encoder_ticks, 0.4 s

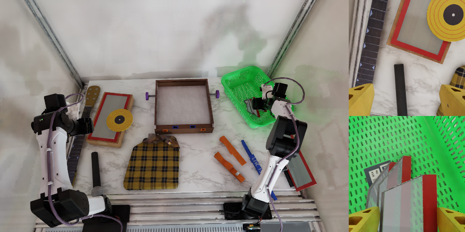R joints -20 128 96 -23 -12 -20, 536 -475 60, 60 -2 -80, 3 -100 5, 55. L joints 19 79 86 -72 2 7, 296 389 251, 40 8 -91, 18 -98 -1, 60. Camera -104 1 986, 52 0 -85, -2 -100 -1
1823,3500,3142,1788,1917,1825,55,2261,2951,3022,1227,2074,2128,60

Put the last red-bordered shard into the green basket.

1822,3492,3137,1795,1906,1825,44,2261,2951,3022,1227,2074,2128,60
